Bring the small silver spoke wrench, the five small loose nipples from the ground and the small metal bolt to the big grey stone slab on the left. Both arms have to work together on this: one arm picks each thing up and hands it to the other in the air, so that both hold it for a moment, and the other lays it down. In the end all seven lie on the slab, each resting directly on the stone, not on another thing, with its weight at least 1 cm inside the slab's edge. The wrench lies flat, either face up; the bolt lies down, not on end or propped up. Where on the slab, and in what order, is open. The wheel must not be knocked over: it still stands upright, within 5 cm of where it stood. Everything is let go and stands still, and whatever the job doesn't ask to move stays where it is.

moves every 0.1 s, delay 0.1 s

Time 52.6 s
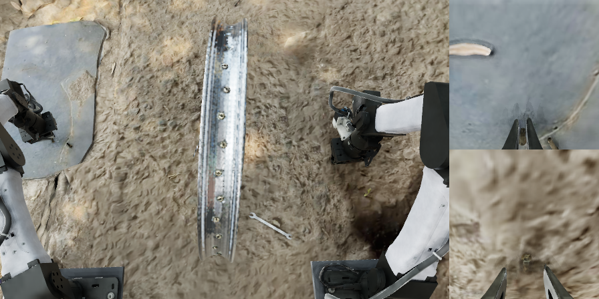C571 R583712320499600499599502516038 L359740347497600507589500546006

R500501498
R500500498
R500500498
R500501498
R500501498
R500500498
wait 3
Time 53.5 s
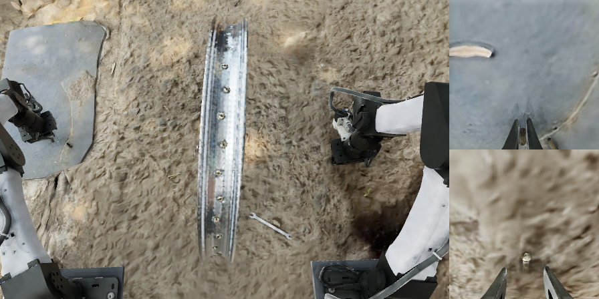C571 R583712319499600499599502516038 L359739347496600507589500546006

hold
R500502500500500500489 L501503499
R500505500501500500489 L501506498
R500506500500500500494 L501506498
R500506500 L502504498
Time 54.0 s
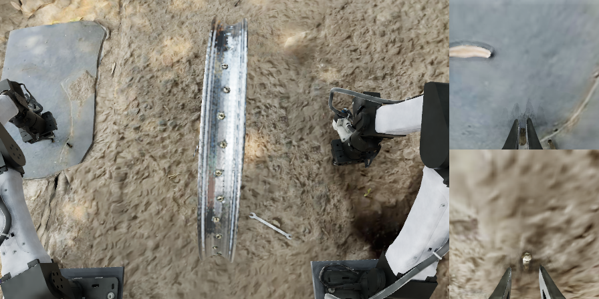C571 R583713319499600498599502516028 L359741347496600507589500546006

R500504502 L501502499499500500520
R500504502 L501501499499500500520
R500504502 L501501499499500500515
R500504502 L502501498
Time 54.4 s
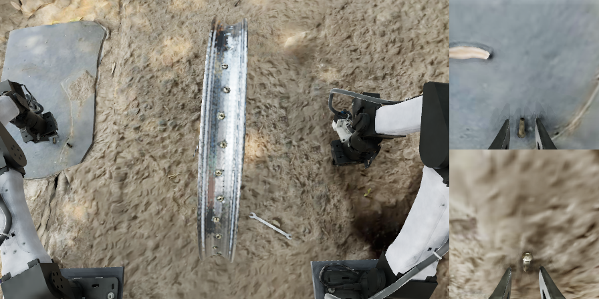C571 R583713319499600498599502516028 L359741347496600507589500546025

R500504501 L502501498
R500504502 L501501498
R500504501501500500472 L501500499
R500504502501500500472
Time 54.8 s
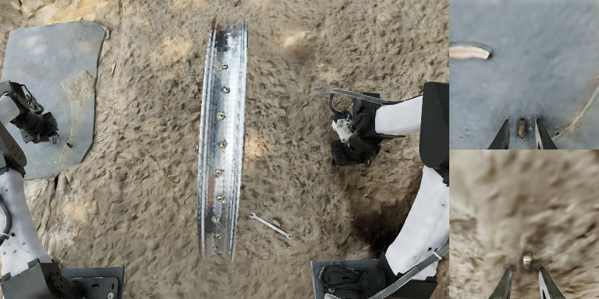C571 R583713319498600498599502516008 L359741347496600507589500546025

R500500500500500500492
R500500500500500500494
R500500501500500500494
R500500500500500500494
R499491500 L499495501
R497483500500500502494 L498491502
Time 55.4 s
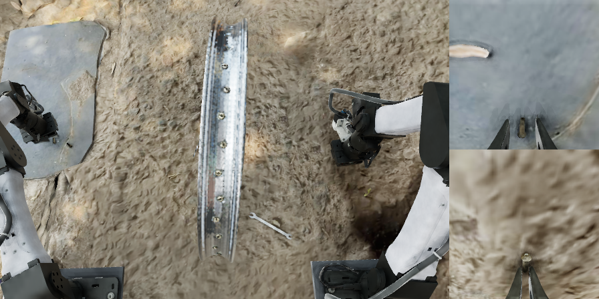C571 R583713318498600497599502516006 L359741346497600506589500546025

R491470499501501505494 L497484504
R485457500504501508494 L496478508
R484456507507501509494 L495476510
R475451506509502513494 L495465513504500501500
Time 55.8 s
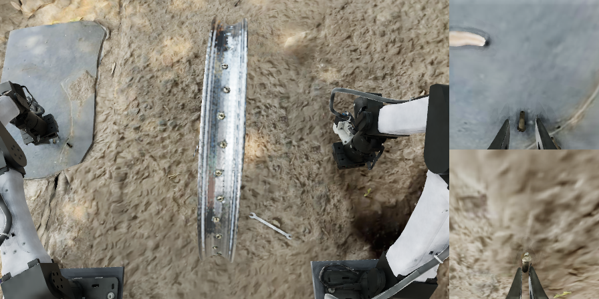C571 R581704315494600495599507516006 L360741344499600502589500546025

R466449498507503517494 L495454514504501501500
R459445492507503521494 L505437509504502497500
R455443494509504523494 L514425505504504493500
R451443491508504524494 L527420499505505488500
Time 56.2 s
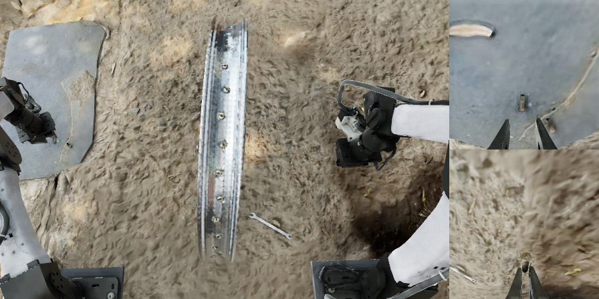C571 R573690311478597500597522513006 L363728342503600500589497546025

R448444488507504525494 L536422496506506484500
R447445487508504526494 L545427491506506482500
R447445486507503526494 L549430491507506481500
R448444484506503526494 L552431490509506480500
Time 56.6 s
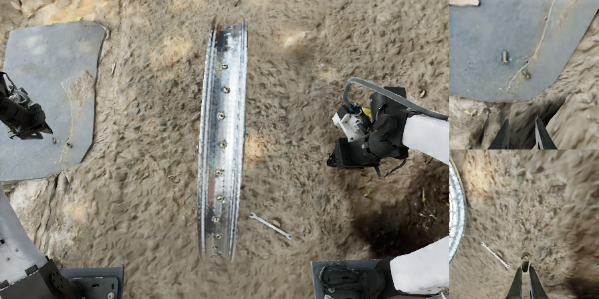C571 R562678307461592506591539512006 L372711337518598499588484544025

R449443483506502526494 L553430491510505480500
R450442481506502526494 L553428490511504481500
R451442480506501525494 L553428489511503482500
R452441479506501525494 L554428487512502482500
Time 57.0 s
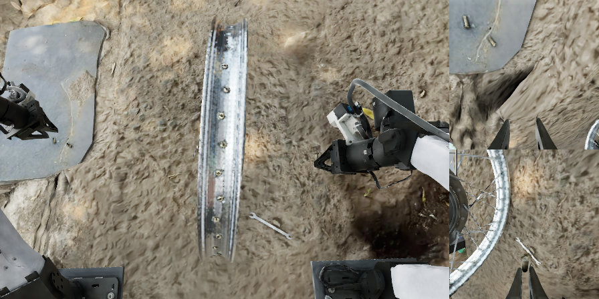C571 R549663302443581513582556514006 L387692331535594503585467542025

R454441477505500524494 L554429486512502482500
R456440475504499523494 L554430484513501482500
R458441475503498523494 L553431483513500482500
R461441473503498523494 L554431481513499482500
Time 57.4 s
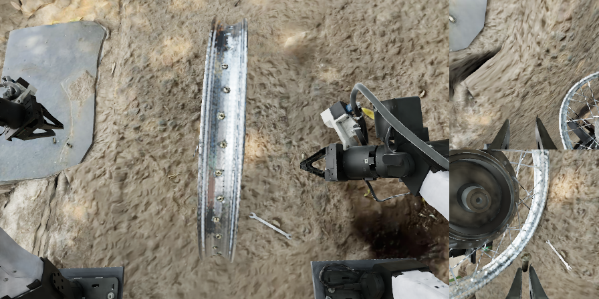C571 R536645296427566519568570520006 L403671324551586512578449537025

R463441472502497522494 L554432480513498482500
R464441470501496522494 L554433478513498482500
R466441470501495522494 L555434477512498482500
R469440469500494522494 L554435475512498482500
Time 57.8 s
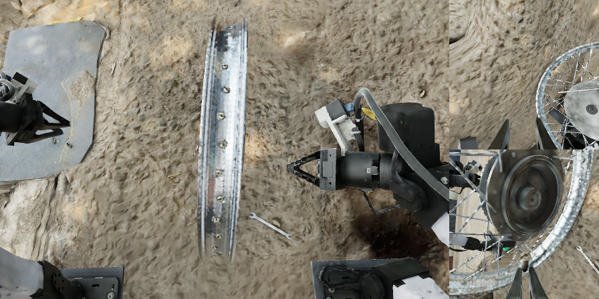C571 R527630290417551521556579527006 L415654318560577520570437533025

R471440468499493522494 L554435474513498481500
R472439468497491521494 L553435472513499481500
R473437468497490521494 L553436471513500481500
R474433470497489521494 L552436470513501481500
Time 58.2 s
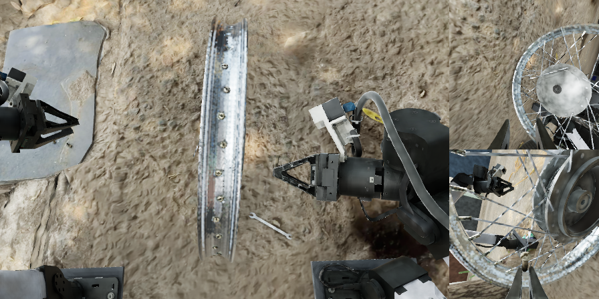C571 R517614283407532515536588532006 L432632310570564532560423523026

R475427470498488522494 L550436469513502481500
R474427472497486522494 L547435469512504481500
R474431473496485521494 L545435469512506482500
R472436476494483519494 L543436468512507483500
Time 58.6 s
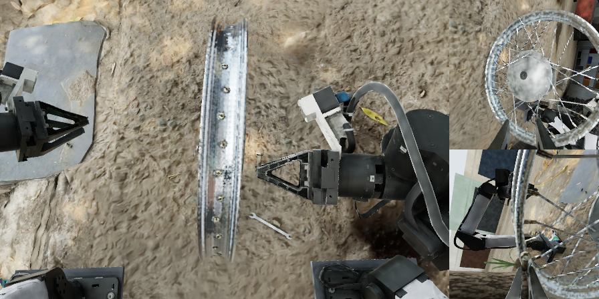C571 R509596279401512507514592538006 L444616303578551537550414512026

R471443480493482516494 L542434467513508484500
R474455483493483512494 L536439468512508486500
R478463484494485510494 L530445470510508488500
R481465484496487509494 L526451472508508490500
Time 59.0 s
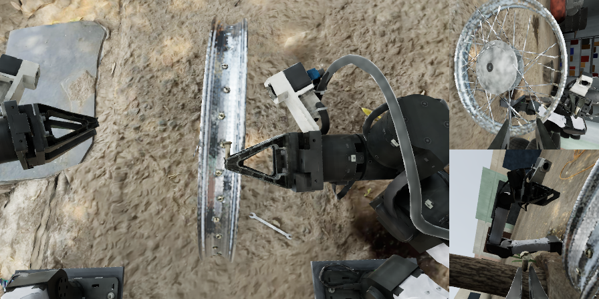C571 R497585279400497492495594533006 L456597295586537536541409496026

R487468484498489507494 L520462478507507492500
R487472485498490506494 L520463476507507492500
R486473486500490507494 L522462473508508493500
R484472486501490507494 L524457469509509493500
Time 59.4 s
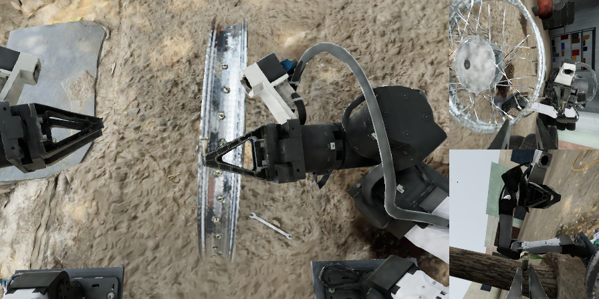C571 R491582279401492485488595529006 L462588290590530533535407488026

R489476487500492505494 L518464473508507494500
R489476486501493505494 L518469476506505494500
R489474485502493506494 L519473478505505494500
R488475486502494506494 L519475479504504495500
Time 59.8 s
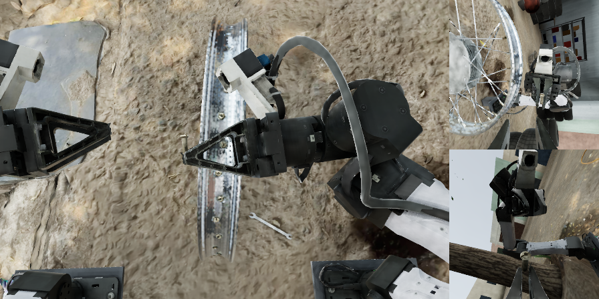C571 R487581278402490481485595527006 L468579285593523529530407479026

R490476487502495505494 L515479481503503496500
R493477488502496505494 L511482485503501496500
R495476489503497505494 L508484488504501497500
R495476489503497505494 L507487489503500497500
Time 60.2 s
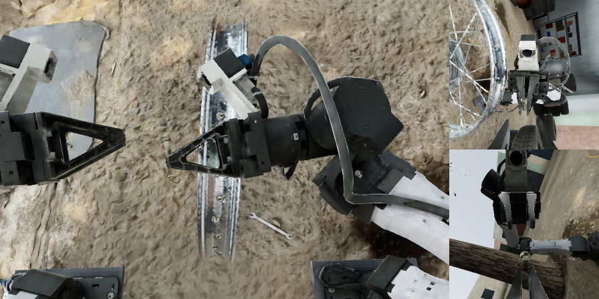C571 R483580277403489477483595526006 L473575282594520527527406478026

R495475489503498505494 L507489490503500497500
R495476489503498505494 L507489491503500497500
R495476490503499505494 L507491491503500497500
R495476490503499504494 L507493492503500497500
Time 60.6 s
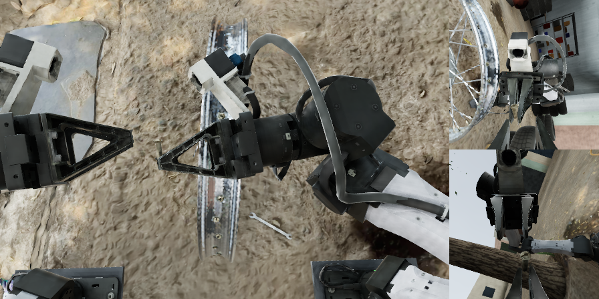C571 R481579277404489476483595526006 L476572281595518527525406476026

R496477490503499504494 L506495493502500498500
R498477491503499504494 L503499493
R500479491503499505494 L500500495
R501480491503499504494 L499499495
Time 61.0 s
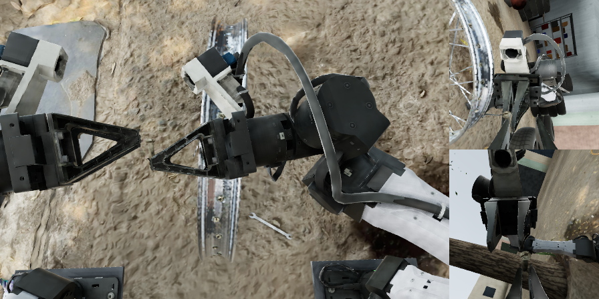C571 R479579277403489476483595525006 L477572280594517528524406477026

R501480491503499504494 L500499494503501499500
R502480491503499504494 L499499494503501499500
R502483492503499504494 L500500494
R503488494502499503494 L500502496
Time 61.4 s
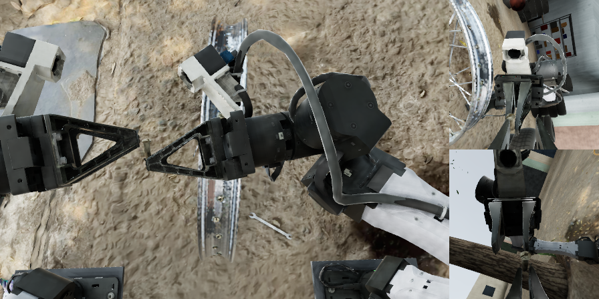C571 R479576275404487475481595526006 L477571279595516528523406474026

R503490495 L501502498
R504491497 L500502499
R503493497
R502497498
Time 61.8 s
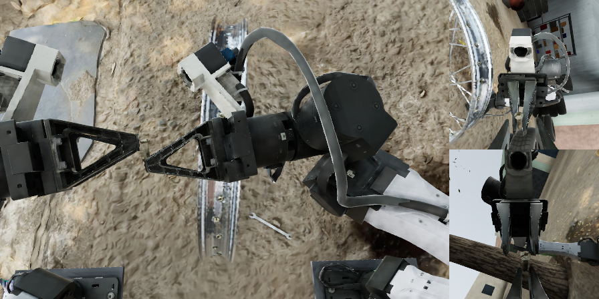C571 R480574274404486475479594528006 L477572279595516528523406474026

hold
hold
hold
L503500501
L506500502
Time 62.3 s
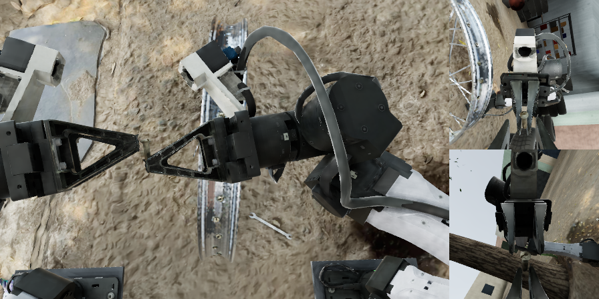C571 R480573274404486475479594528006 L477571279595516528523406474026

L508501503
L509503505
L509504507
L506504507498498501500
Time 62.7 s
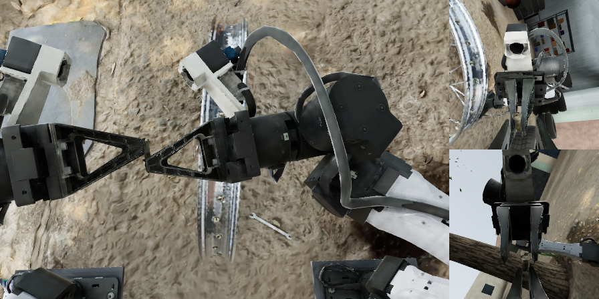C571 R480573274404485475478594528006 L480570277596514525522407470026

L503504507498498501500
L502503506498498501500
R500502500 L501502505
L501502505
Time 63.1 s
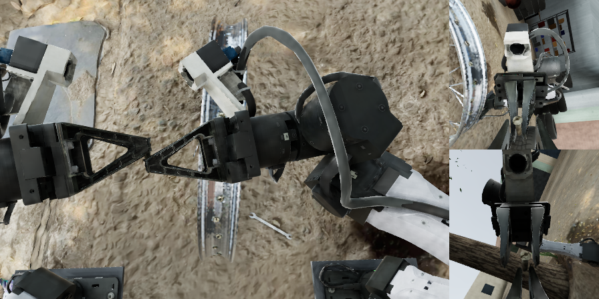C571 R480573274404485475478594528006 L480571278595515526522407471026

L501502505
L501501504
L500500502
hold
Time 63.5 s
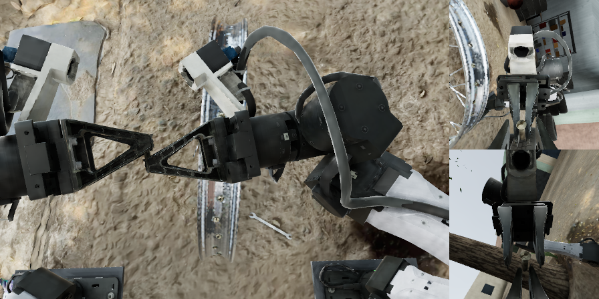C571 R480573274404485475478594528006 L481572280595516527523407473026

hold
hold
L500498499
L500498499
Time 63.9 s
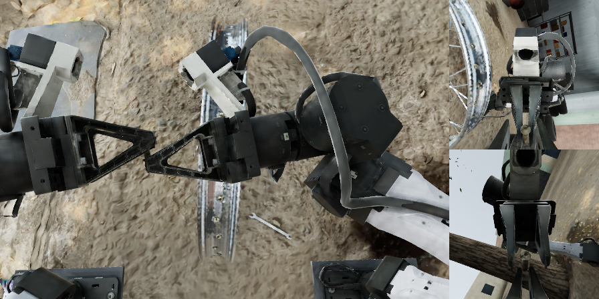C571 R480573274404485475478594528006 L481572280595517527524406474026

L500498499
L500498499
L500498499
L500498499
L500498499500500500474
L499498499500500500474
L499499500500500500491
L499499500500500500491
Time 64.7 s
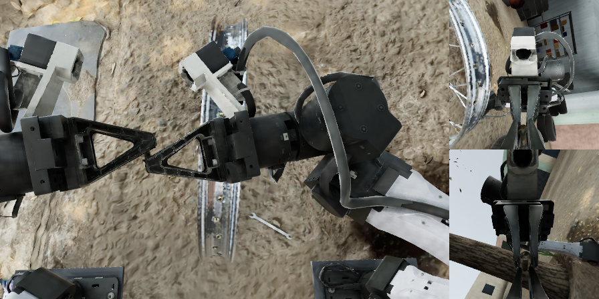C571 R480574274404486475479594527006 L481572280595517527524406474009

L499499500500500500491
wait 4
R500500500500501500523
R500500500500501500523
R500500500501500500516
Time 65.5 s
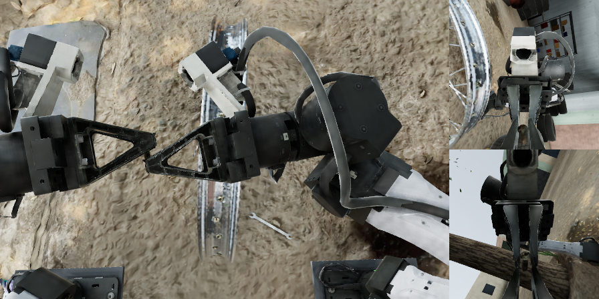C571 R480574274404486475479594527027 L481572280595517527524406474009

hold
hold
hold
R506501502 L494502500
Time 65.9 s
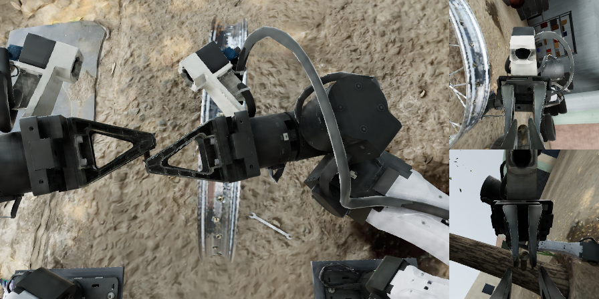C571 R480574274404486475479594528027 L481572280595517526524406474009

R511502504499501499500 L488503501500499501491
R521506504497501497500 L480511503499498503491
R530509507496502495500 L476517505499498504491
R535513507493503492500 L475523508498497505491
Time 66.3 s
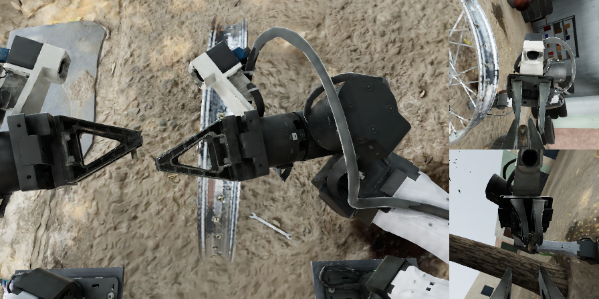C571 R485575276403488477482594527027 L475575282593521531527406480009

R536517506491503491500 L477528510498498506491
R535520504489504490500 L479532512497498506491
R534522504488505490500 L480535515497497506491
R532524503488506490500 L480539515495497505491
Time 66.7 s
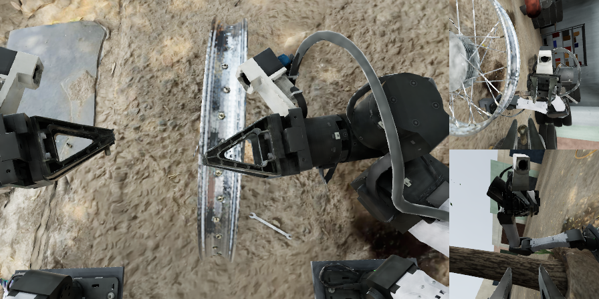C571 R497582278401497485495599516027 L466581285589527536534407486009

R531525504490506491500 L480544517493496505491
R530527504491507492500 L479544517492496505491
R529528505491507492500 L479543516492496505491
R528528504490508492500 L478543515493496505491
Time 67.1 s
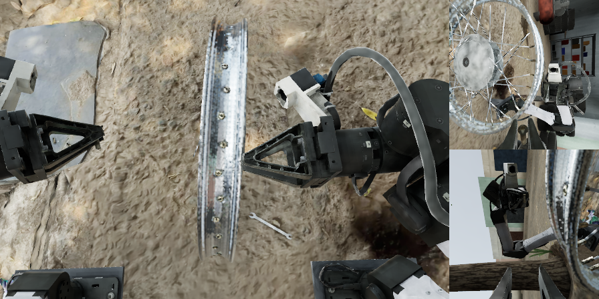C571 R509592280400509496509600499027 L457595292584536540540408500009

R528528505491508493500 L478542514493496505491
R527528505492508493500 L477542513492496505491
R526529506492508493500 L477543513491496506491
R525529506493509494500 L476544513491496506491
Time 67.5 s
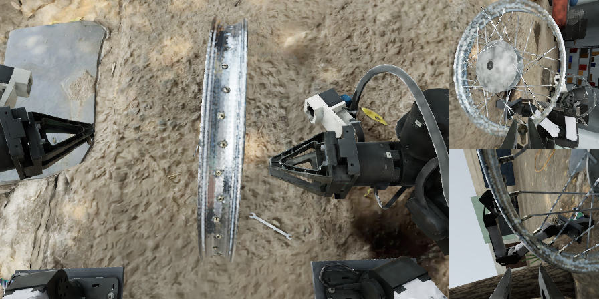C571 R517601282402518505517597485027 L450604296580543542543410510009

R526529507494509495500 L475545512491496507491
R526529507494510495500 L474546512491497507491
R526529508493510495500 L474546511490498508491
R525529507493510495500 L473545510490498508491
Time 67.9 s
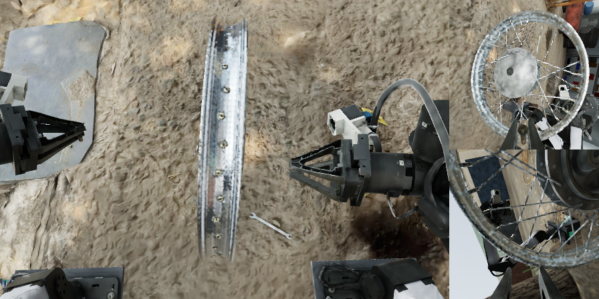C571 R528612285405527517521593470027 L441616301575552541547415522009

R526529508494510495500 L473544510490499508491
R527529508494510495500 L473543510491499508491
R527530508494511494500 L473542510492500509491
R528530508494511494500 L473539510492501509491
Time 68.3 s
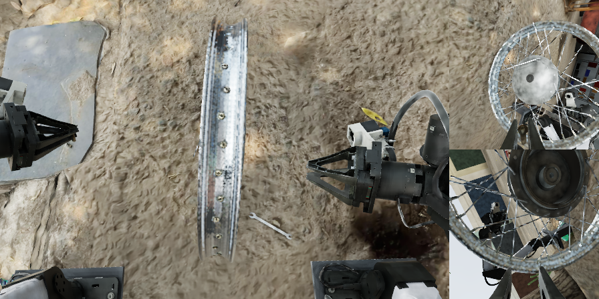C571 R537621286410534526521589459027 L432628305570561537551421533009

R528531508493511494500 L472538511492501510491
R530532508492512494500 L471537512493502510491
R530532507492512494500 L471536512493502510491
R531532506491512494500 L471537511494503510491
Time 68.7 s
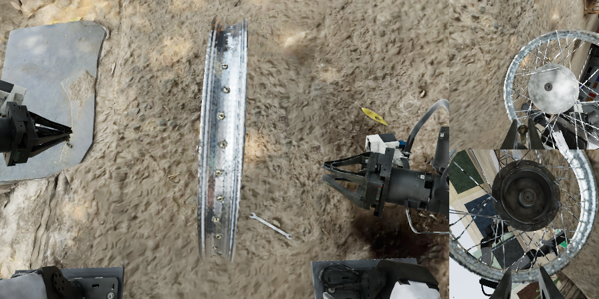C571 R545630288416541534520583448027 L424638309566568532556427539009

R531531504491511493500 L471537511494503510491
R532531503490511493500 L471538511494504510491
R532531502490511493500 L470538512494504510491
R532531501489510493500 L470539511495504510491
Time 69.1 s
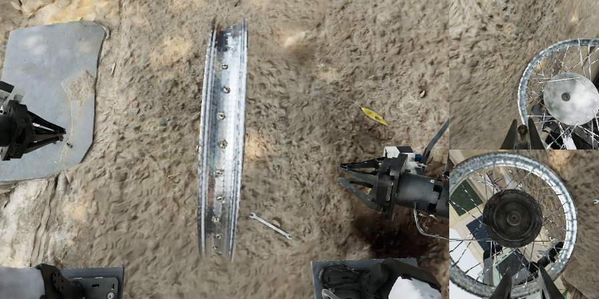C571 R557640290425551541516575435027 L415650313561576524563436543009

R532531499487510494500 L470539511495504510491
R533531498487510494500 L471539510495504510491
R533530497486510493500 L471540510495504510491
R533530496486509493500 L471540509494504510491
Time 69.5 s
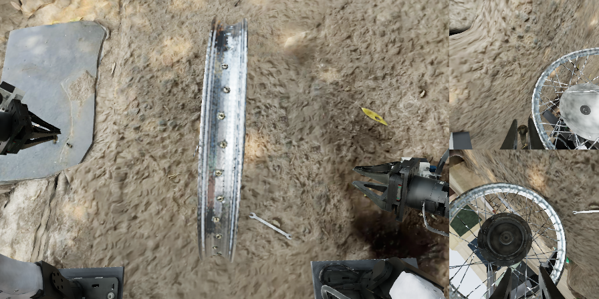C571 R568649290433561542511564424027 L406661317555581519570443544009

R534530495485509493500 L471540508494504510491
R535529496485509493500 L471540508495504510491
R536528497485509492500 L471541508495504510491
R538526499486508491500 L471541507495504510491
